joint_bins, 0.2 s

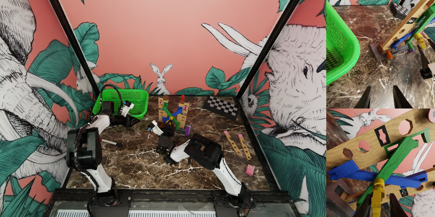R joints 59 133 66 75 73 -75, 383 11 137, 96 -27 3, -13 -37 92, 27. L joints 7 100 64 -25 52 23, 398 216 142, 38 -76 -53, -63 -63 45, 32. Camera -122 54 879, 64 0 -77, 1 -100 1

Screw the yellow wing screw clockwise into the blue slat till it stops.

128 127 128 126 128 130 39 128 128 128 128 128 128 88
